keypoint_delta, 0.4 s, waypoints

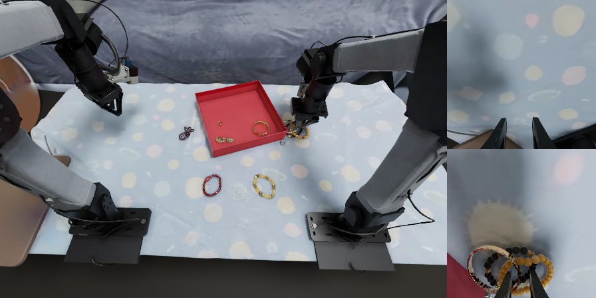R 256 521 395, 1 100 -1, 99 -1 -12, 20. L -320 428 379, 0 100 -3, 81 -1 -59, 29. Camera 548, 0 87 50, 100 0 0

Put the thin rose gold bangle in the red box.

R500501501520500495479501499 L501500500502501498495500504
